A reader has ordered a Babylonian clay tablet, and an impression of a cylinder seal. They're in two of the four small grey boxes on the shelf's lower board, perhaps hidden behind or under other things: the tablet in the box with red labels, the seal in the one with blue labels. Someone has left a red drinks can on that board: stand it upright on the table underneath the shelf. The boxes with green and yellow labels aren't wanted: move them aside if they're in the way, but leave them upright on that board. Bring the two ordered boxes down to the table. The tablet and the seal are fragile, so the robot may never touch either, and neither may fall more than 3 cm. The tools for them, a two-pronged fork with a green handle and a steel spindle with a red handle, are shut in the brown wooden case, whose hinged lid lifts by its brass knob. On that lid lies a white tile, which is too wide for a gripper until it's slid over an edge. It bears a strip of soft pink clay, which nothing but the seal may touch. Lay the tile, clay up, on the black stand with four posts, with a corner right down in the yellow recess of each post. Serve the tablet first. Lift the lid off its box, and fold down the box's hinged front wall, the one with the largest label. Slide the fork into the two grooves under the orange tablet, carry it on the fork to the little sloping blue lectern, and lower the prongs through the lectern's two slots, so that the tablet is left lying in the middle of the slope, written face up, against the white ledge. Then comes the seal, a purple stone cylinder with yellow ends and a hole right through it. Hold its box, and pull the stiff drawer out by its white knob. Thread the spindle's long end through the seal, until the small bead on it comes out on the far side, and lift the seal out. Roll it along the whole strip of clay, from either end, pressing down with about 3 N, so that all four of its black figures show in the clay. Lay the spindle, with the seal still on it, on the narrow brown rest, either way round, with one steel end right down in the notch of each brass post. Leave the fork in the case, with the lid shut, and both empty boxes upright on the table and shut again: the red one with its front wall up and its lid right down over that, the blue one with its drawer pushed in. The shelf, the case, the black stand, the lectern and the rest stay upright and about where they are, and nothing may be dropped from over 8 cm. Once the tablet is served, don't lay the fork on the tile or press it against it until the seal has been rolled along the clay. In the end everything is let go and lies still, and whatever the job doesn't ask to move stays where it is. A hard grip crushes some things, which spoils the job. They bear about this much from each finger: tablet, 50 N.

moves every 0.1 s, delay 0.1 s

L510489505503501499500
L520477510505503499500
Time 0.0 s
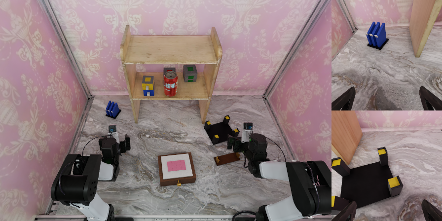C550 R590704376495547588600505503095 L438705378487538592599509510095

L535462514508504498500
L543447518511505497500
L547442517512504496500
L547447513510503495500
L546453510507503496500
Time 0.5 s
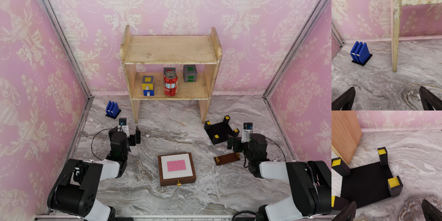C550 R590704376495547588600505503095 L455691383498528596600506500095

L545454509507503496500
L544452510507502496500
L545450510508502496500
L545449510508503495500
L545451510508503496500
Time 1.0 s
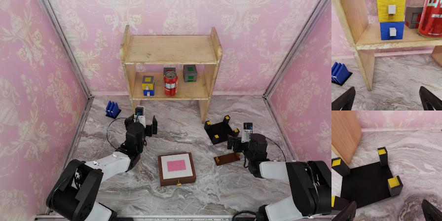C550 R590704376495547588600505503095 L479671387509517598600501490095

L545454510507503496500
L547458511506503497500
L539471512504503498500
L529482512502502500500
L520491511
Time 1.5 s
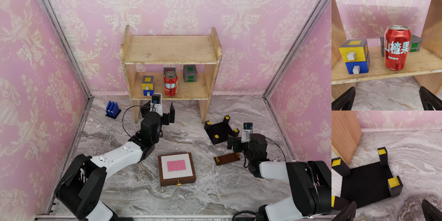C550 R590704376495547588600505503095 L497656391517508598598498483095

L516494510500500501500
L512493507
L508494508
L505495509500500501500
L505494510
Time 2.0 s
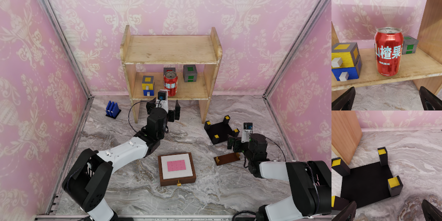C550 R590704376495547588600505503095 L501656394518509598598499482095

L505495510
L506495510
L506496510
L505496508
L503495506
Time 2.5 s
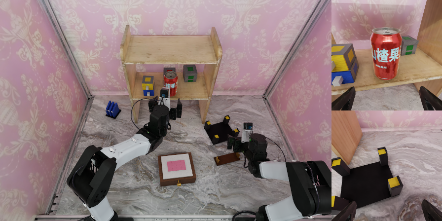C550 R590704376495547588600505503095 L503656397518510598598499482095

L501494504
L501493504
L501493504
L501493504
L501495503
L500498502
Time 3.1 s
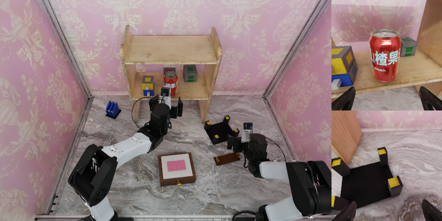C550 R590704376495547588600505503095 L504654398518509598598499482095

hold
hold
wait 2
L501500505
L501501510
L501503517
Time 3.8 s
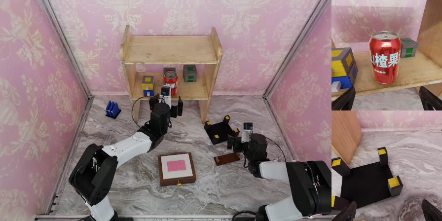C550 R590704376495547588600505503095 L504654399518509598598499482095

L501505522500501500500
L502505524
L503504525
L505502524
L506501522
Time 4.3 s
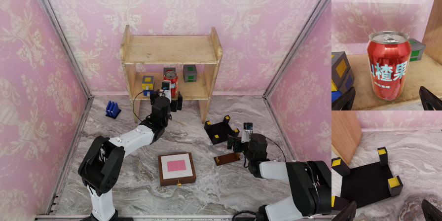C550 R590704376495547588600505503095 L504656410518509598598499482095

L505501515
L504502512
L504502511
L503501511
L502502510
